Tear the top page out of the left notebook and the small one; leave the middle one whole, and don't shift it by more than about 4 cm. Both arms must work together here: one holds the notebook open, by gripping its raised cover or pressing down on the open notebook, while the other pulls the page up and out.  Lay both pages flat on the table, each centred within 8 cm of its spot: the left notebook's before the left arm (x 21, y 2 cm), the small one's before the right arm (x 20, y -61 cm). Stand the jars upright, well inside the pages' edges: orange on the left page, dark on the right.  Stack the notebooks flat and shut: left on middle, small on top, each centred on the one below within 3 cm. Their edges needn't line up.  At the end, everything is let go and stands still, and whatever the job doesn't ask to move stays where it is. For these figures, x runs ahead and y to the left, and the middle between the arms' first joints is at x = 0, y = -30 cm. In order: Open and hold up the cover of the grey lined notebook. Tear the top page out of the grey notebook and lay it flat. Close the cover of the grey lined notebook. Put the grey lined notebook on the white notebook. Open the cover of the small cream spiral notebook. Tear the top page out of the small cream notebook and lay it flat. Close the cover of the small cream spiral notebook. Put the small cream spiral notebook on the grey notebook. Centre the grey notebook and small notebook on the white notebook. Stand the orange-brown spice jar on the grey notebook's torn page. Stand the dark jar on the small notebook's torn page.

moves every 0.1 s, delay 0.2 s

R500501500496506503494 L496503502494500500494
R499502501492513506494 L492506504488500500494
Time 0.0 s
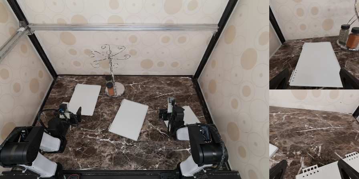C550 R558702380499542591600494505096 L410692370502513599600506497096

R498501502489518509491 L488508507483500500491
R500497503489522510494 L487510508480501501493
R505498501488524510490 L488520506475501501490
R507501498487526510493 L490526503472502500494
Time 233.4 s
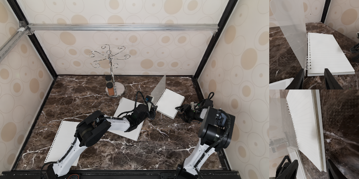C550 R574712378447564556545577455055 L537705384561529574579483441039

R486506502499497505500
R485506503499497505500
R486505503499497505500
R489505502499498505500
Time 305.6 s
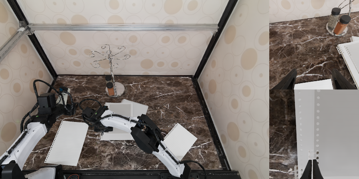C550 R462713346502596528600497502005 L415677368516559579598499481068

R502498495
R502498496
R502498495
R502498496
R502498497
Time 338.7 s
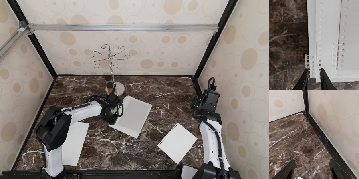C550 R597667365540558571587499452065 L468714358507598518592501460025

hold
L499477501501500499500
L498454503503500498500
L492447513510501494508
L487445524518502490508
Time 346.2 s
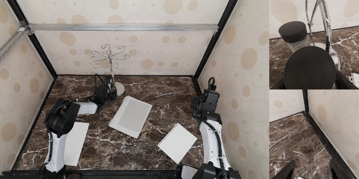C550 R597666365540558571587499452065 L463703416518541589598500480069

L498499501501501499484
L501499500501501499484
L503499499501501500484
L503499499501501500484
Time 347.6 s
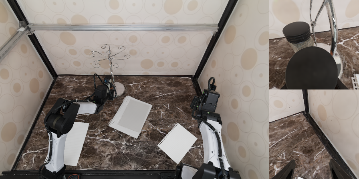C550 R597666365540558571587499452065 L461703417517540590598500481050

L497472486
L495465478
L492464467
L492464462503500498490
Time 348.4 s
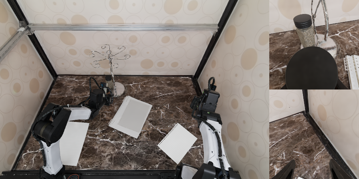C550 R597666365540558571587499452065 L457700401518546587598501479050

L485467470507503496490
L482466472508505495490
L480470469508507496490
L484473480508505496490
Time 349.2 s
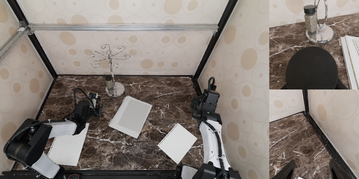C550 R597666365540558571587499452065 L445698379525546585596500472050

L485480477506509497490
L485482474505510498490
L480485467504510498490
L486486474504509499490
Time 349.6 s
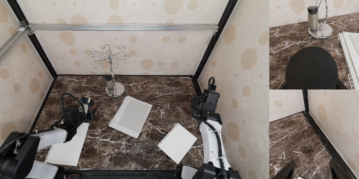C550 R597666365540558571587499452065 L437696370530543585595499468050

L488490472502510499490
L487494469501511499490
L481495463500512499490
L488495469501511499490
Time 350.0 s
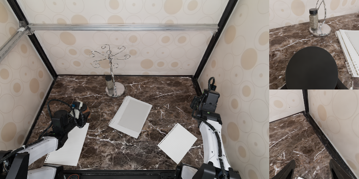C550 R597666365540558571587499452065 L429693362534540585593499463050

L491496468500513499490
L491500464499514499490
L484500459499514498490
L493500465499513498490
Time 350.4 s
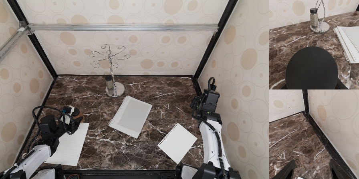C550 R597666365540558571587499452065 L420692353538539584591500459050

L497502463498516497490
L497502460498517497490
L490498457500516497490
L498490468503515497490
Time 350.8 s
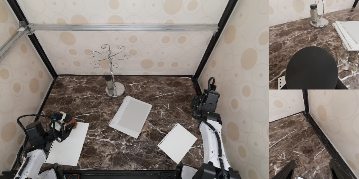C550 R597666365540558571587499452065 L412695343542542581589499454050

L508498473504516496490
L514507477504514494490
L511507481504511494490
L510504488506508495490
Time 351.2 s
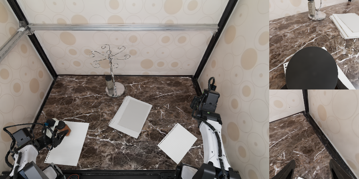C550 R597666365540558571587499452065 L407699336548544576585499447050

L511501493507506495490
L512500496506504494490
L511500497505502493490
L509498498504502493490
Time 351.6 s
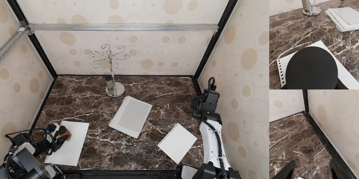C550 R597666365540558571587499452065 L407704333551544574582502443050

L508495499504502493490
L508495499504501492490
L509496498503501492490
L510497498503501491490
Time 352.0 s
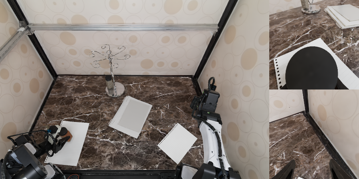C550 R597666365540558571587499452065 L407707333551544574582504442050

L509495498503501491490
L509493498502501491490
L509493497501501492490
L509493496501501492490
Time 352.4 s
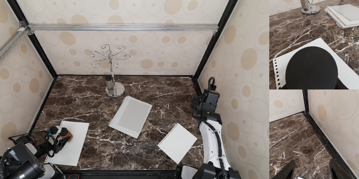C550 R597666365540558571587499452065 L407708334551542575581504442050

L509493496501500492490
L509493496500500492490
L509493496500500492490
L507494497500500493490
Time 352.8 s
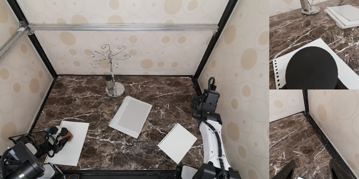C550 R597666365540558571587499452065 L407708334552541575581504442050

L505495498500500494490
L503497499500500496490
L501498499
hold
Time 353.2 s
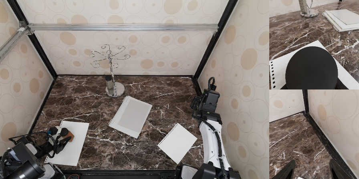C550 R597666365540558571587499452065 L409706333554538575581500441050

hold
hold
hold
L499502501
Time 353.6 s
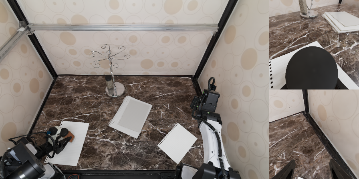C550 R597666365540558571587499452065 L410706332555538575581498442050

L499504501
L499504501500500501523
L499503501500500501523
L499503501500500501516
L499505500
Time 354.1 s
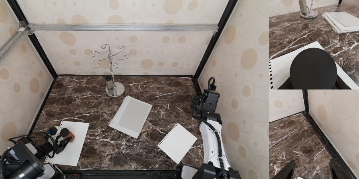C550 R597666365540558571587499452065 L410706333555536575581498441071

L499506499
L499506499498500502500
L500506499498500502500
L500505499
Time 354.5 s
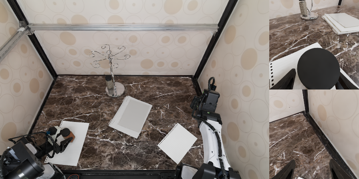C550 R597666365540558571587499452065 L409706333555536575581499441071

L500505498
L499504499
L500503499
L500502499
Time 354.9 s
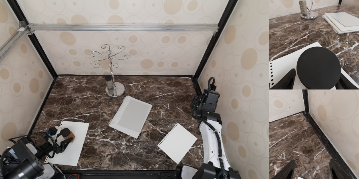C550 R597666365540558571587499452065 L409707333555537575581499441071

hold
hold
hold
hold
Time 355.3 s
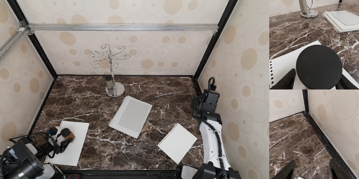C550 R597666365540558571587499452065 L409707333554538575581499442071

L494490491
L487481481
L486459481
L496442483
L513438499499505498500
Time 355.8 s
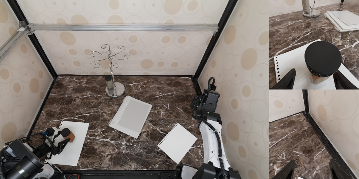C550 R597666365540558571587499452065 L403703330551539577583500445071

L522441513497504497500
L525463527496503495500
L519482536494500493500
L510496544494496494500
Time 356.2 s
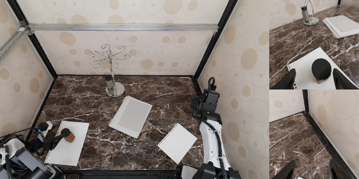C550 R597666365540558571587499452065 L408685333556539573578507437071

L501500537495494496500
L499499540497493499500
L500496544500494501500
L505497549501497502500
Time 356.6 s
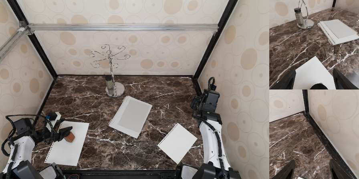C550 R597666366540558571587499452065 L413686342559542569577497436071

L501495540502496502500
L499491543504496503500
L501485548506496504500
L506485555506498504500
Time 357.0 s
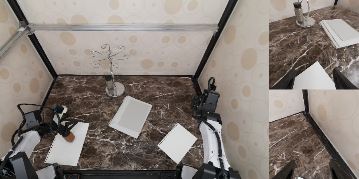C550 R597666366540558571587499452065 L417690352560546566576492436071

L503486544506498504500
L502486544507497504500
L505486546506498504500
L510487553506499503500
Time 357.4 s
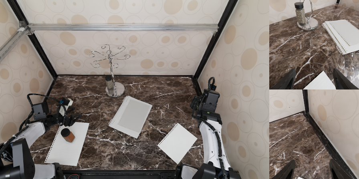C550 R597666366540558571587499452065 L420690363560548564576493435071

L506487543506499503500
L505487542506498502496
L507487545506498502500
L511487552505500502500
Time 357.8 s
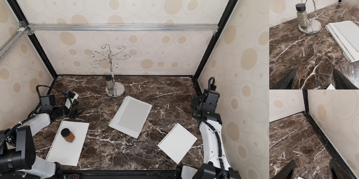C550 R597666366540558571587499452065 L424691374560550563575494434070

L508488542505499502500
L507488541505499502500
L509490542505499502500
L512491550504500502500
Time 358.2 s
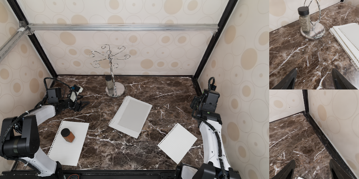C550 R597666366540558571587499452065 L427691386560551562574495433068

L509492539503499502500
L510494537503499501500
L512497538502499501500
L514499542
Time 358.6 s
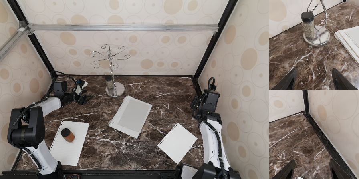C550 R597666366540558571587499452065 L431692397560552561573496431068

L517505542502500501500
L518508538
L514504530
L513505525503498500500
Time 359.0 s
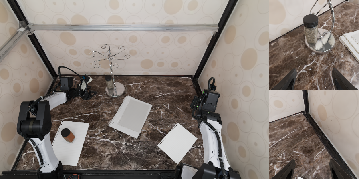C550 R597666366540558571587499452065 L436695409561553559571497430068

L511503524504498500500
L511502526505498500500
L508498522505498500500
L507497520506498500500
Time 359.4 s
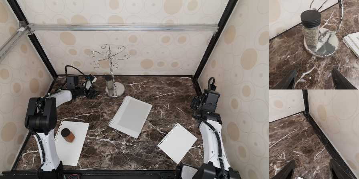C550 R597666366540558571587499452065 L440701413561555558571495430068

L506494519506498500500
L507494520507498499500
L507495519506499499500
L507495518506499499500
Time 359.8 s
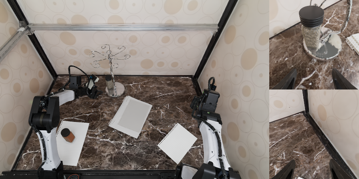C550 R597666366540558571587499452065 L442703415560555558572495430068

L506494519506499500500
L506494518507498500500
L506493517507498499500
L504492515506499499500
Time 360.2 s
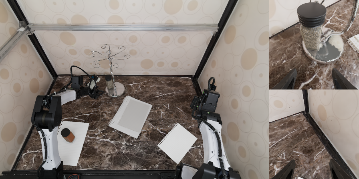C550 R597666366540558571587499452065 L444705417560555558572495430068

L502491514506499499500
L501490513506499499500
L501489512506499499500
L501489512506499499500
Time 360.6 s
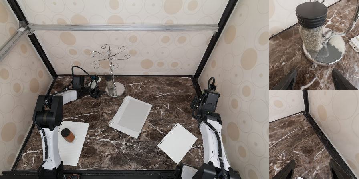C550 R597666366540558571587499452065 L445706417560555558572495430068

L501490511505499500500
L501494508504499500500
L501498504
hold
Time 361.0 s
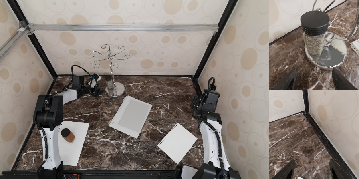C550 R597666366540558571587499452065 L445703420560552561572498431068

L501502499
L500502498
L500502498
L500502498
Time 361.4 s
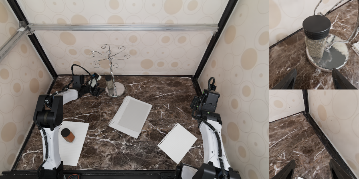C550 R597666366540558571587499452065 L445703421560551562572499431068

L500502498
L500502498
L500501498
L500502498
L500502498
L506500504
L513498510
L518497516
L519496519
L516497519
L513498518
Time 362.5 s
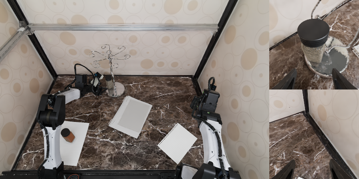C550 R597666366540558571587499452065 L450703424560551561572499430068

L509499514
L507500511
L506500510
L505499510
